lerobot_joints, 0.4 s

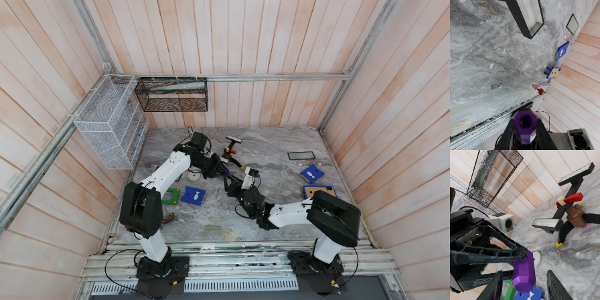R joints 58 99 38 55 30 50, 309 33 167, 88 47 -9, 26 -63 -73, 45. L joints -21 100 82 -48 42 -54, 332 53 172, 3 -74 -67, 38 -62 69, 22. Camera -117 59 880, 63 -1 -78, -2 -100 0
{"right_j1.pos": 58.4, "right_j2.pos": 98.9, "right_j3.pos": 37.7, "right_j4.pos": 55.3, "right_j5.pos": 30.0, "right_j6.pos": 49.7, "right_grip.pos": 49, "left_j1.pos": -21.2, "left_j2.pos": 99.9, "left_j3.pos": 82.1, "left_j4.pos": -47.6, "left_j5.pos": 42.4, "left_j6.pos": -54.1, "left_grip.pos": 24}

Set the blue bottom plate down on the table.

{"right_j1.pos": 58.4, "right_j2.pos": 98.9, "right_j3.pos": 37.7, "right_j4.pos": 55.2, "right_j5.pos": 29.7, "right_j6.pos": 49.8, "right_grip.pos": 46, "left_j1.pos": -21.2, "left_j2.pos": 99.9, "left_j3.pos": 82.1, "left_j4.pos": -47.6, "left_j5.pos": 42.4, "left_j6.pos": -54.1, "left_grip.pos": 8}
